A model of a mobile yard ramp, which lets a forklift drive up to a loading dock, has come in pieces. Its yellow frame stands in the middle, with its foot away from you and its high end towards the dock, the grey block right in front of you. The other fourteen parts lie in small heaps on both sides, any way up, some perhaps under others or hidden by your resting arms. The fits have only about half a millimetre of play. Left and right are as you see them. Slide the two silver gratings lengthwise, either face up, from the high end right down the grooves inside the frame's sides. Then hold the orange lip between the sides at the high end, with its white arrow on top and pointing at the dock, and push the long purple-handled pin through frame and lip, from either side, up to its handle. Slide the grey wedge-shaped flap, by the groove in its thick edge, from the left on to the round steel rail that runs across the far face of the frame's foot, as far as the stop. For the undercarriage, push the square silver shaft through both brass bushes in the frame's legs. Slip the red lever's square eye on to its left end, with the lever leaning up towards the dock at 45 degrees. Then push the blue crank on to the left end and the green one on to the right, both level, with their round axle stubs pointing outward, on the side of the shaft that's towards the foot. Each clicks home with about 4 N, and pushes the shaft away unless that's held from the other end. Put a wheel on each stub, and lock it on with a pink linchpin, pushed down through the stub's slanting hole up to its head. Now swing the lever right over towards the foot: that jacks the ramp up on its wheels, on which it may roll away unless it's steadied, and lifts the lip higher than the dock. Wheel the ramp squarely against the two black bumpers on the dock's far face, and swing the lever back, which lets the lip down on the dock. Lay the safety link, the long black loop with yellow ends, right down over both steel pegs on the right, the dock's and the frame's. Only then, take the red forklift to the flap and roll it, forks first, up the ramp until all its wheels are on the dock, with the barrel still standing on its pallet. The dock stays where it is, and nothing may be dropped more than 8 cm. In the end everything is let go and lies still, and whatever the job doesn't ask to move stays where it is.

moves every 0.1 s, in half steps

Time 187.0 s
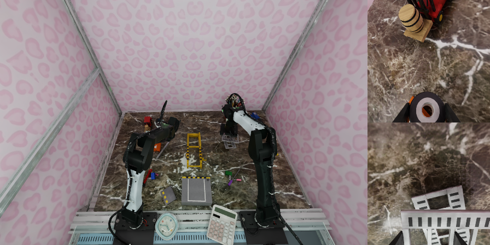C549 R568711399502600509598500480057 L452709397447574541581531549040

R502506498
R500506498
R498494480498492500490 L491492488506504499490
R494482462498484500490 L482484475512506497490
R491462441498474502490 L465480454520510496490
R488436435501466504490 L456478450525514494490
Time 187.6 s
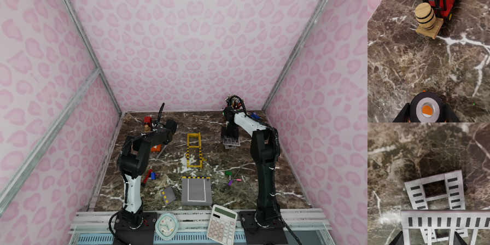C549 R569710392502600505599499486057 L448706391448573546582527550040

R485434448505468505490 L461486463525514494490
R478442447503464505490 L465494469529516494490
R478456435497462505490 L468502468533520493490
R476466429495462503490 L469508460531522491490
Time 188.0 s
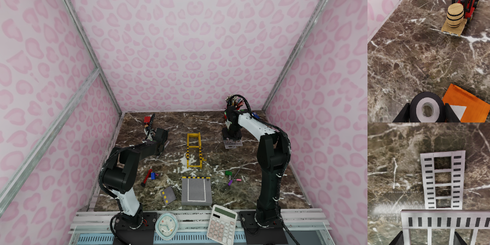C549 R567701384499600507600501502057 L439704380451567556584521550040

R474464426493460504490 L470510464533524491490
R472462426495458505490 L473510471539526490490
R470464429495458505490 L476514473537526490490
R467468423493456506490 L478524472537528490490
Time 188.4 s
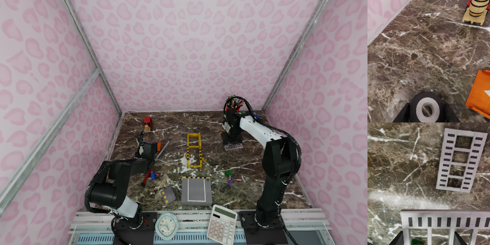C549 R563696374496600506598503520057 L430709369455561566587513547040

R462468418493454506490 L481522480541528489490
R466476430493460504490 L492516490537528492490
R463478426491458504490 L502512500535526492490
R461478425491456504490 L508512510532526495490
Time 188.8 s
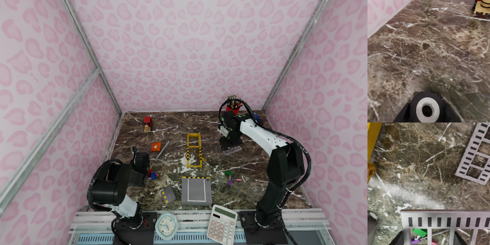C549 R557691364493600504592505540057 L424715363461554574590505544040

R467486433491462504490 L512508510528524496490
R462486428491460504490 L515502511522520497490
R457486425491458504490 L519504510516518499490
R464490436491464504490 L518506508510516498490
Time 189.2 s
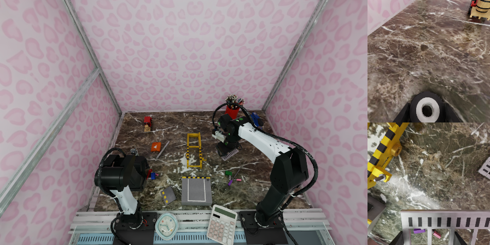C549 R551689355491600500582507557057 L424717365464548580591500541040

R457490434491460504490 L517506502508514498490
R455494432491458504490 L516506499504514499490
R461496441491464504490 L516506497502514500490
R451498437491462504490 L516506497502512500490
